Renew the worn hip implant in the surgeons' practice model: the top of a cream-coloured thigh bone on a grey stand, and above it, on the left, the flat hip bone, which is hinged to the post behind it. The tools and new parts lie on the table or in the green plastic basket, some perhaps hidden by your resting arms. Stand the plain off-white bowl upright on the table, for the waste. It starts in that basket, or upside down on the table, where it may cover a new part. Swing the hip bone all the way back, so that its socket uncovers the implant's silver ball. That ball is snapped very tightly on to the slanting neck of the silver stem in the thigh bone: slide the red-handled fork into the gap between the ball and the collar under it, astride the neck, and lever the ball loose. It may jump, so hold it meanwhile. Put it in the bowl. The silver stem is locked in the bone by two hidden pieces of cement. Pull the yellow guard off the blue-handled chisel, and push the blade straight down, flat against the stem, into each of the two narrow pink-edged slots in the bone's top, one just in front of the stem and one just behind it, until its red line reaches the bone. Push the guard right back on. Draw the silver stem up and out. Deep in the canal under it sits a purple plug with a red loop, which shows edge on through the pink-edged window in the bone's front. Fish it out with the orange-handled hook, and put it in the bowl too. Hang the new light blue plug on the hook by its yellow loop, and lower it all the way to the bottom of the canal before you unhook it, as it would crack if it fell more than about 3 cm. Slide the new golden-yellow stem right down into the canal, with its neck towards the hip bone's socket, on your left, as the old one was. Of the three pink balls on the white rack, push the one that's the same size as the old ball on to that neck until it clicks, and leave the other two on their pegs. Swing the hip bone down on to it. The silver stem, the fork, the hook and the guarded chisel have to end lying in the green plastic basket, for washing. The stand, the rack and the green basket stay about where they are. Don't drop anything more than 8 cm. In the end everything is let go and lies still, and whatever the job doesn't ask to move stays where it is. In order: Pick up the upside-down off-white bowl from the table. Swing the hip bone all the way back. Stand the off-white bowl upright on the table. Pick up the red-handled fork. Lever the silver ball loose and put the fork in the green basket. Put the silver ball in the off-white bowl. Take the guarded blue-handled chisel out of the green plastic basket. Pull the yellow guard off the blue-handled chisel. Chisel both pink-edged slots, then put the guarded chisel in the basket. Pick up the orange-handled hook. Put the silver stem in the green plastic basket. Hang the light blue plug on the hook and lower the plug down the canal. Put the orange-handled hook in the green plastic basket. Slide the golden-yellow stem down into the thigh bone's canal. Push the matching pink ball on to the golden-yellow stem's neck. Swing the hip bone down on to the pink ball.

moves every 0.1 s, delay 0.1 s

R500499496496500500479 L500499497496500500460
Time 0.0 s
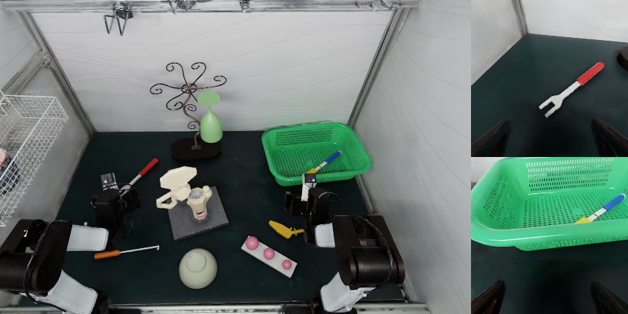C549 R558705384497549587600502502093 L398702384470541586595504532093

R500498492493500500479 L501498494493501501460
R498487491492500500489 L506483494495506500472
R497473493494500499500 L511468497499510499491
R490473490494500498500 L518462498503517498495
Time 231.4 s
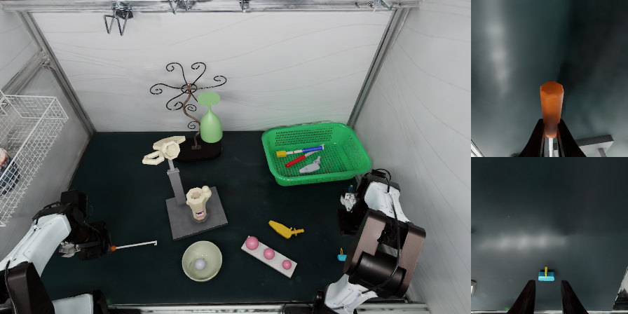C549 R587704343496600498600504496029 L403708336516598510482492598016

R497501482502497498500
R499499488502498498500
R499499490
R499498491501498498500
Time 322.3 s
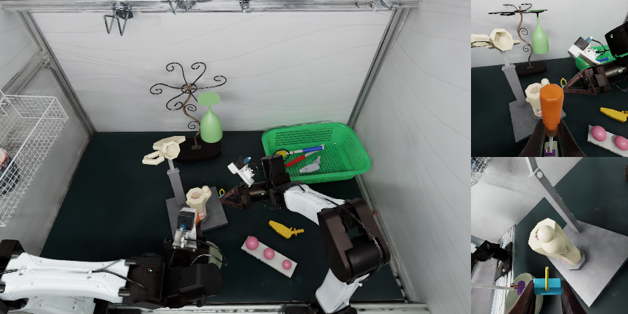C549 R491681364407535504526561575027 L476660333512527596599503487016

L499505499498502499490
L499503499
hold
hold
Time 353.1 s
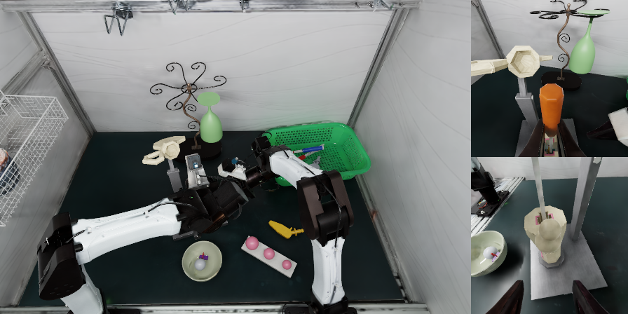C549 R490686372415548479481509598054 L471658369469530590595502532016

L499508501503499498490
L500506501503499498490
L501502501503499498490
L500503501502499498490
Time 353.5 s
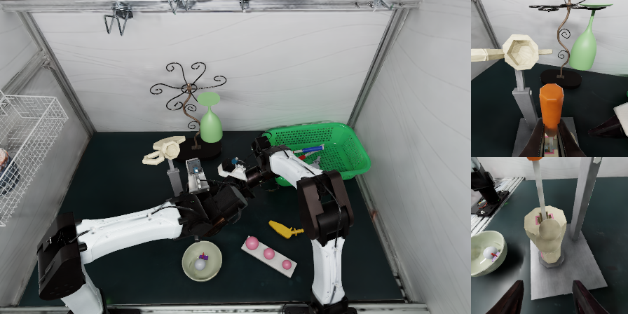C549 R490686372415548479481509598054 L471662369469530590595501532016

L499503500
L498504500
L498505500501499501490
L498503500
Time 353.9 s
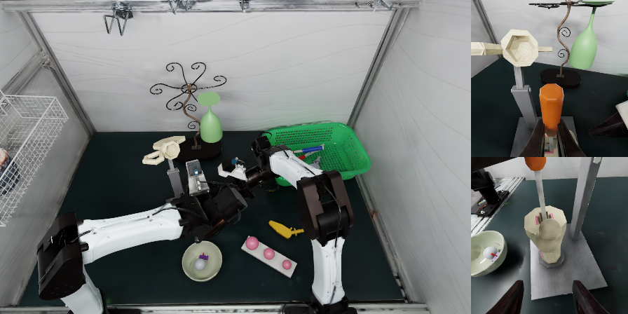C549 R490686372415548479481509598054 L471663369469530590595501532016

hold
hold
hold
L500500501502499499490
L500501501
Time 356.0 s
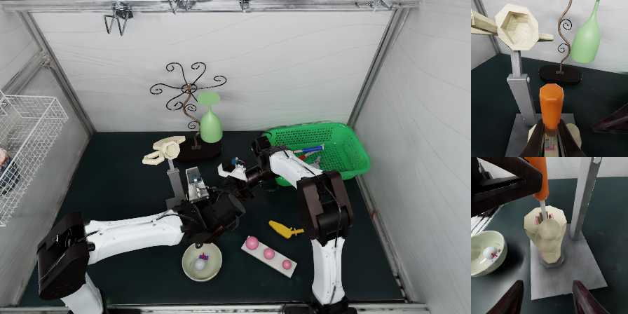C549 R490686372415548479481509598054 L470670369470529591595499532016

L499502501
hold
hold
hold
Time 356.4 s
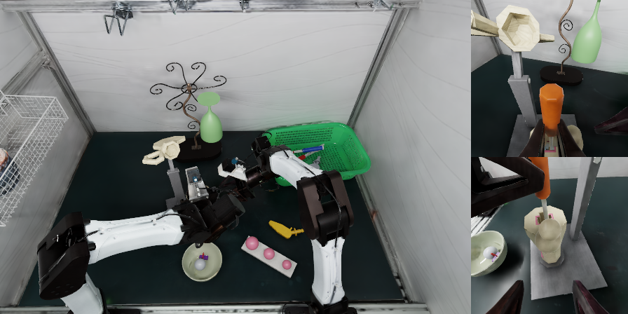C549 R490686372415548479481509598054 L470670369469528591595500532016

hold
hold
hold
hold
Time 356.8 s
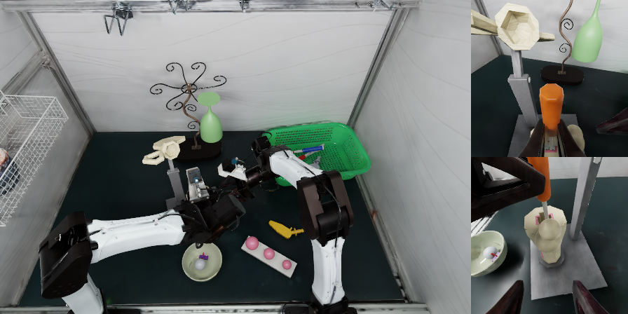C549 R490686372415548479481509598054 L470671369468528591595501533016

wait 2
L502498500501500498490
L503498500501500497490
L504498500501500496490
L505498499501500496490
L506498499501501495490
L505498500502500494490
L505499500502500494490
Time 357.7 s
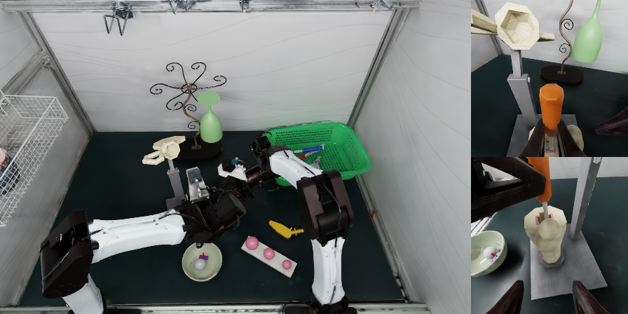C549 R490686372415548479481509598054 L470671369468528591594500533016

L505499500502500493490
L505499500502500494490
L505499500501501495490
L505500500501501495490
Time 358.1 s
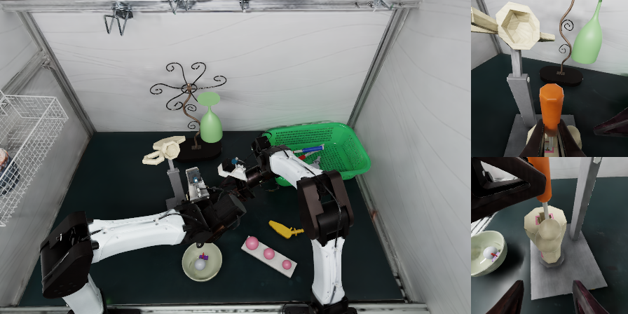C549 R490686372415548479481509598054 L470670369469528591594498533016

L505500500501501495490
L505500500501501495490
L504500500501501496490
L503500500501500497490
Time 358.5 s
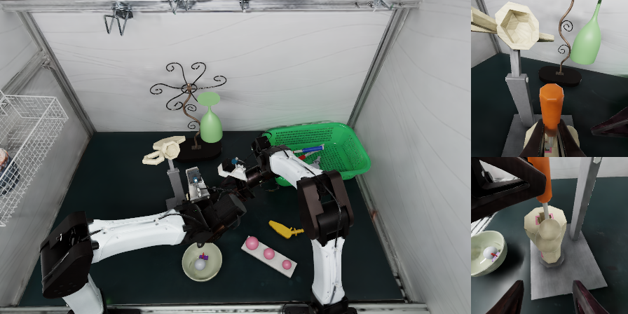C549 R490686372415548479481509598054 L471670369469528591594496533016

L502501499
L502501499
L502500499
L502500500
L502500500
L502500500
L502500500
L502500500
L502500500
L502500500
L502500500
L502500500
L502499500499501499490
L501498500
L501495500
L501492500
L501489500
L501486500
L501483500
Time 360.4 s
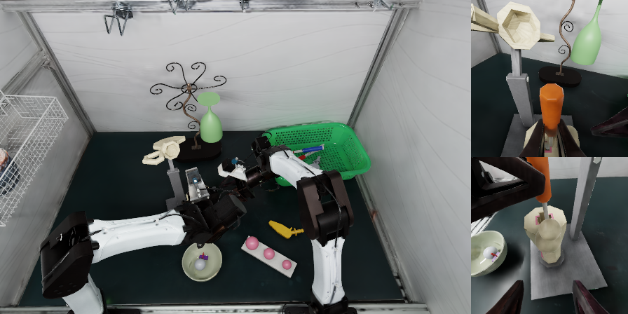C549 R490686372415548479481509598054 L471670369469528591594495534016

L501480500
L500478499499501501490
L500477499499501502490
L500477499
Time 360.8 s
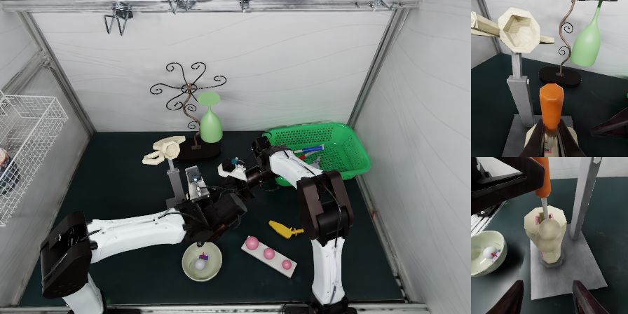C549 R490686372415548479481509598054 L471668369469528591594496534016

L501478499500501501490
L500481499
L500484499
L500484499
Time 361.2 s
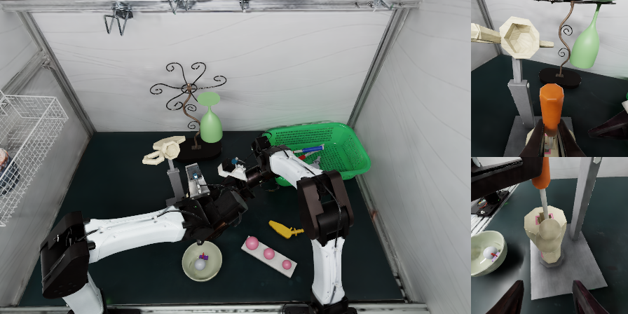C549 R490686372415548479481509598054 L471667369469528591594496534016

L500485499
L500485499
L500486499
L499489499
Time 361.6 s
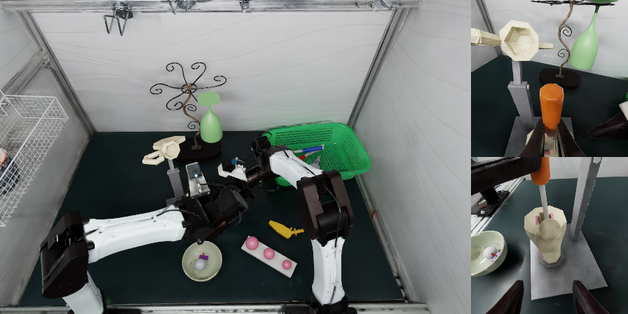C549 R490686372415548479481509598054 L471665369469528591594497533016

L499492499
L499495499
hold
hold
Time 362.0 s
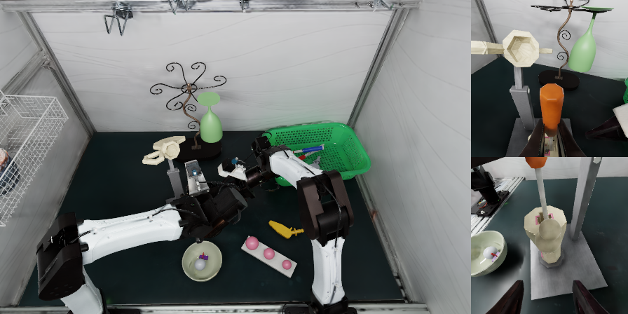C549 R490686372415548479481509598054 L471663369469528591594496533016

hold
hold
R500500500500500500490 L498498499498500503490
R500500500500500500490 L497495498497500505490
R500500500500500500495 L495487498497500507490
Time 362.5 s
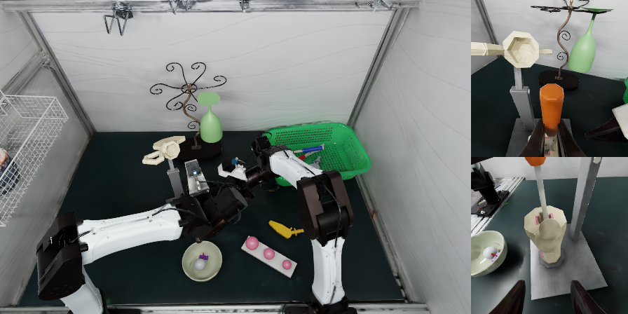C549 R490686372415548479481509598048 L471662369469528591594497533016

L494482497496500509490
L494476497496500509490
L493472497496499509490
L494472498497500508490
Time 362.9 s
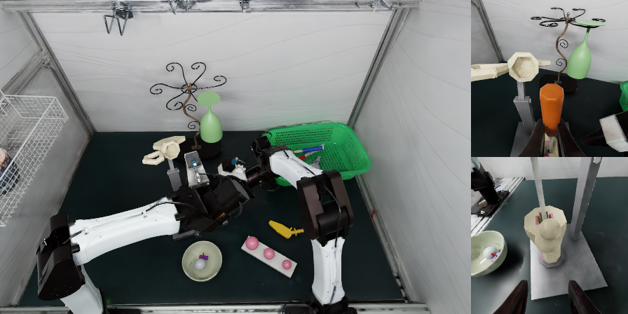C549 R490686372415548479481509598045 L472650369469528591595498532016

L496473499497500507490
L500479500498503507490
L503482501500506507490
L502495499500511510490
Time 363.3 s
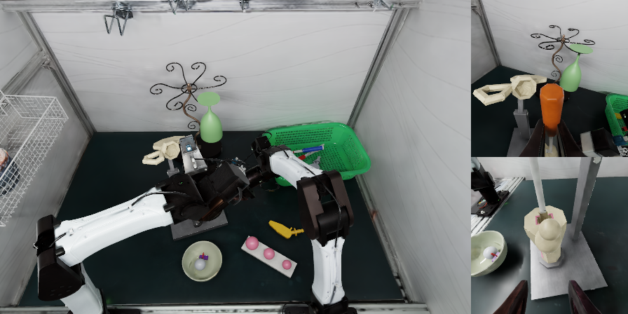C549 R490686372415548479481509598045 L474637369473526593595489530015

L500499497502515510490
L497504493503518511490
L500505491505521512490
L501508490505524512490
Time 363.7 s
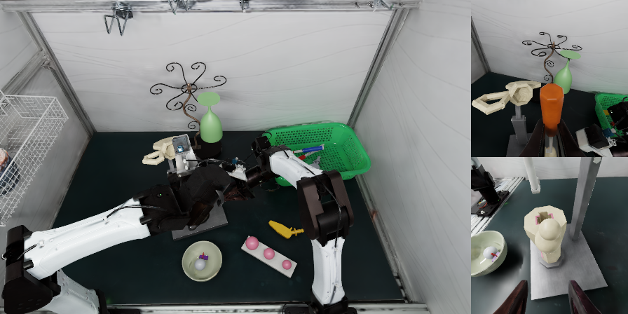C549 R490686372415548479481509598045 L472634366485521597598488518015

L501512489506526513490
L502514487506527513490
L503515486507528513490
L504517486507529512490
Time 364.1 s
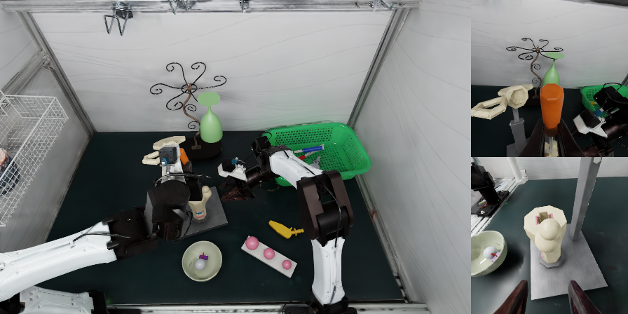C549 R490686372415548479481509598045 L469634360509514599599490493016

R500500499 L505519485507529512490
R500495494500499499500 L504521485507529512490
R500490488499498499500 L506522483507529512490
R500477481499496498500 L507523483507529512490
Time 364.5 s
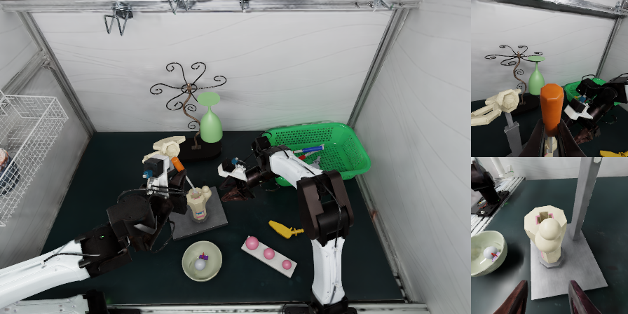C549 R491686371415548478481510598045 L467634354536505593593494464016

R500464476501495498500 L508524483507528512490
R499458478503495499500 L510525486505523512490
R493448479507494501500 L509526487504521511490
R490446479508493502500 L508526488504520510490
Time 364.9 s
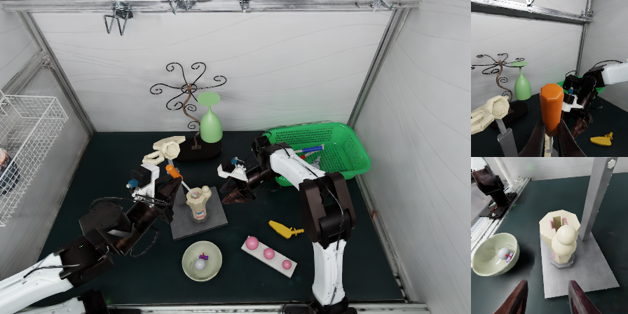C549 R491679366416549475478513597045 L466634349555499583583499445016

R487446477508492502500 L504527489504520510490
R491457480507494502500 L505525491503516509490
R488458479507494503500 L505524491503516509490
R485457478507493504500 L505526491503516509490
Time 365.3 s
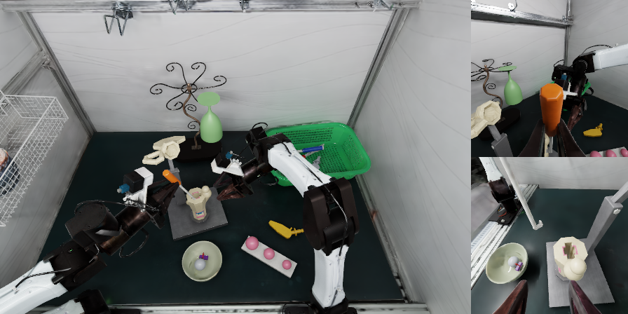C549 R488670362417549472473509596045 L465634346565496576576502435016

R479451477508492505500 L501527491503516509490
R483456480507493505500 L503526492502513508490
R483456479506494506500 L504524491502515508490
R482455477504494506500 L504525490503516508490
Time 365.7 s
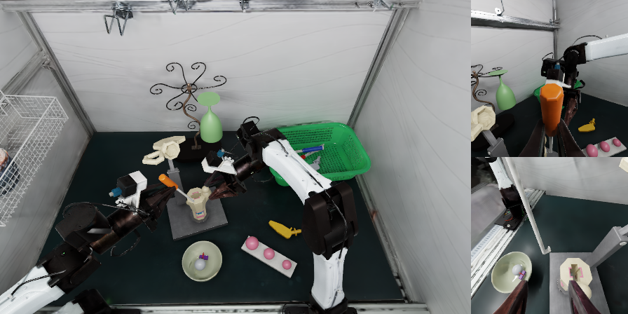C549 R482660358418548469466503594045 L463634343575493566566506425016

R476451474504492508500 L500525490504517507490
R480455477504493508500 L503526491502515507490
R482455477502495508500 L504525490502516507490
R483455477501496508500 L504522489503516506490
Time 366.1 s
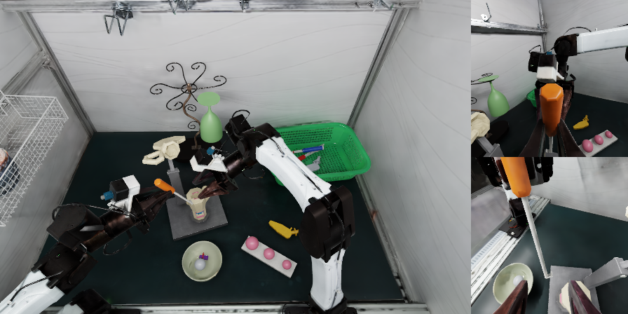C549 R475652353418546465459497591045 L462634340582491556557510418016

R479449474501496510500 L501523490503515506490
R483453476502496510500 L502524492502513506490
R487452478503497510500 L502523496500509506490
R491452481504498511500 L501523500499506506490
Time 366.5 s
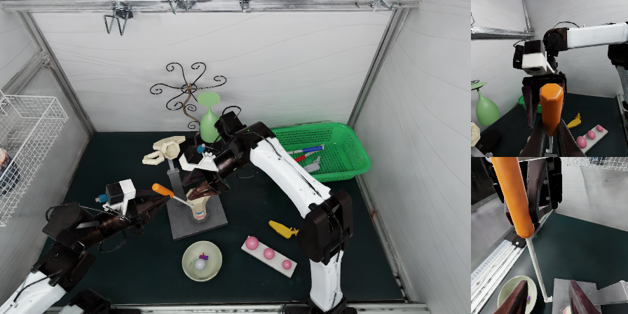C549 R470645348418543462457498590045 L461634338587489547549514414016

R492452482505498511500 L499525504498503506490
R493454481506497511500 L499525506498501505490
R494457483506498510500 L499526507498501505490
R496462485505498509500 L499526507497501505490
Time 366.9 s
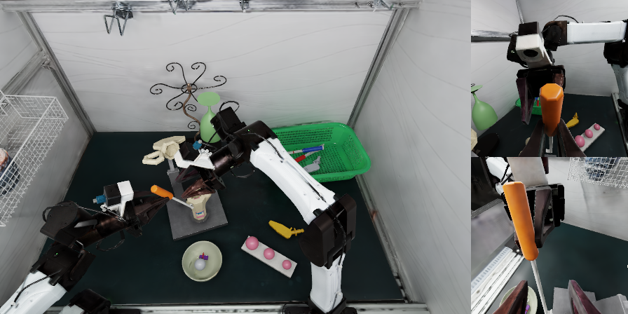C549 R467638345416539462457495590045 L461634337589488544545516412016

R498466485505498508500 L499526508497500505490
R499467486506498508500 L500526508496500505490
R499467485506497508500 L501526508496499505490
R500466484507497508500 L500527509495499506490
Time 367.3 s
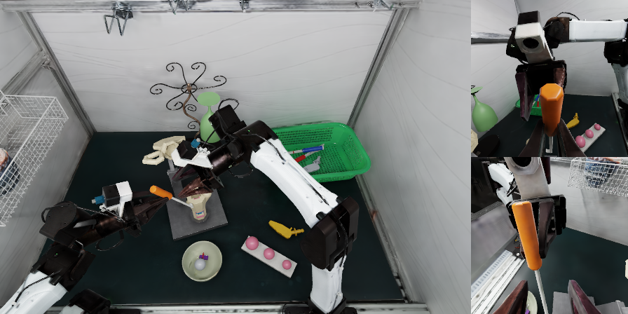C549 R467635343416538462457494590045 L461634337589488544545517412016

R500466484507497508500 L500527509495499506490
R501469485506497508500 L500524508496499505490
R501472487505498507500 L501517504497500504490
R502474488505498507500 L500509501
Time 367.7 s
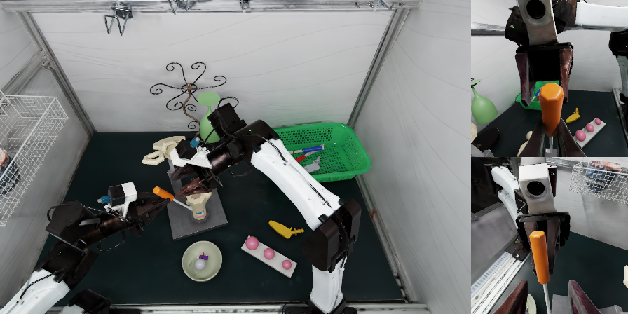C549 R466633342415537462456491589045 L461640339589493545545515412016

R501475489505498507500
R501476489505498507500
R501477489505498506500
R501480490504498505500
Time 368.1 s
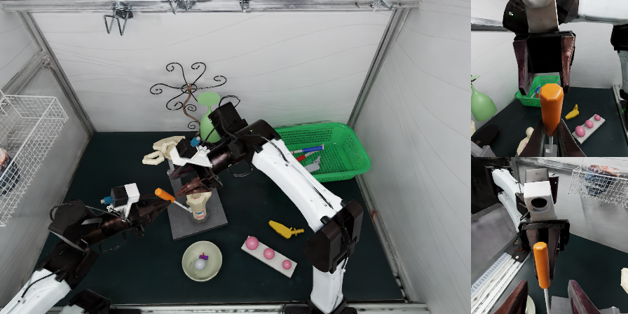C549 R466631341415536462456489589045 L461641339589495545545515412016

R501487494502498504500
R500494498
hold
R500502502
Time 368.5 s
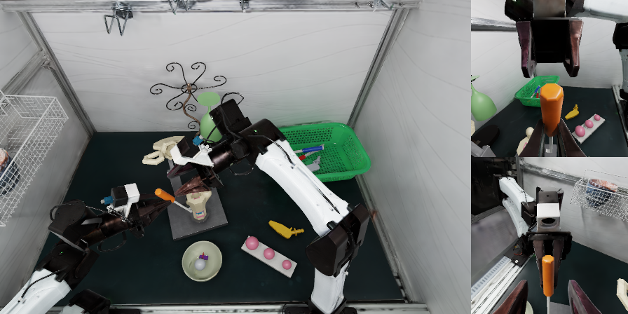C549 R467626339414533461455485588045 L461641339589495545545516412016

R500502502
R500502502
R500502502
R500502502
R500502501
R500502501
R500502501
R500503501
R495503501500501500500
R490503500501501500500
R486506498
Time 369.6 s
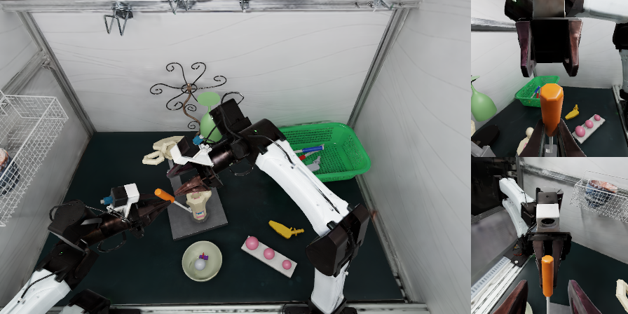C549 R466625339413532462455484588045 L461641339589494545545516412016

R484509495
R485511495
R490506498501503500500
R492503499502503500500
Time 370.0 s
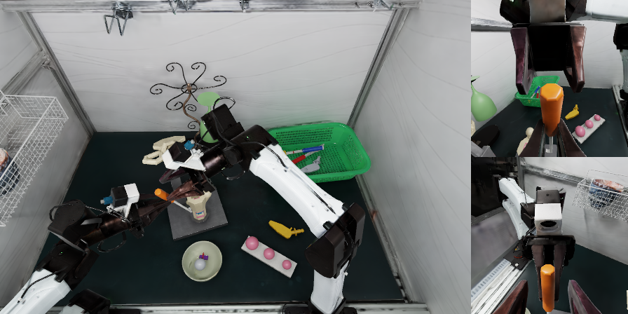C549 R462628337414532459453486587045 L461641339589494545545516412016

R493500499503503501500
R492499497503502501500
R492501496503502500500
R494502496502502499500
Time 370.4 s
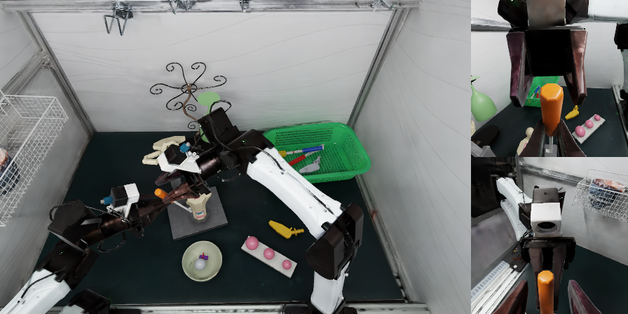C549 R459629336414531460454486587045 L461641339589494545545516412016

R495503497502502499500
R497503498502502499500
R499503499502503499500
R500502500502503499500
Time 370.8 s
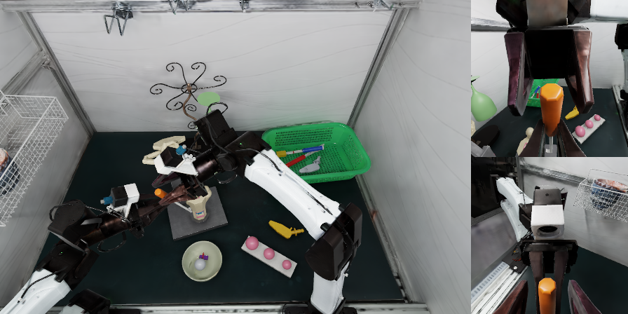C549 R458630335414531459453486587045 L461641339589494545545516412016

R500501500502503499500
R500499499502502500500
hold
hold
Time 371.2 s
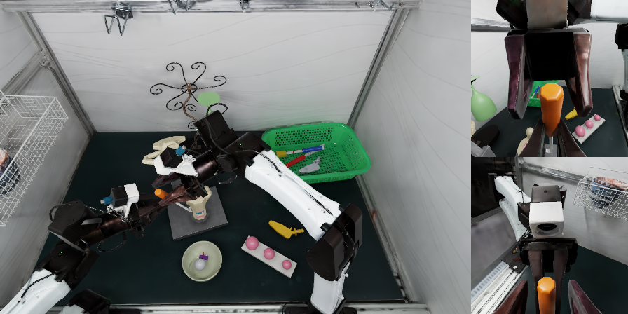C549 R458630335414532460454486588045 L461641339589494545545516412016

hold
hold
hold
hold
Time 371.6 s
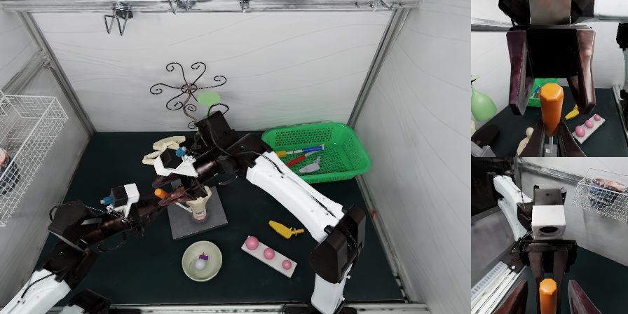C549 R458630335413532462455484588045 L461641339589494545545516412016

hold
hold
hold
R500501500500500500460
R500501500500500500460
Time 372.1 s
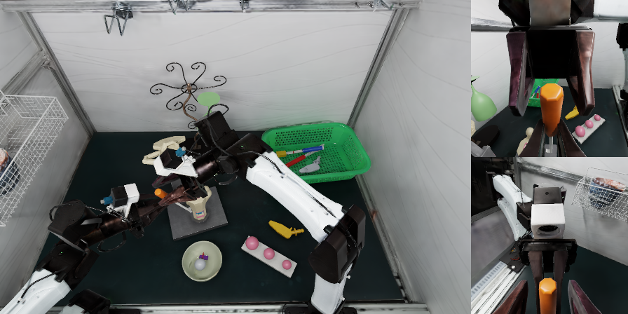C549 R458630335413532462455484588035 L461641339589494545545516412016

R500500500500500500477
R500500500500500500486
R500500500500500500486
R500500500500500500486
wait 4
L500499500500500500524
L500499500500500500524
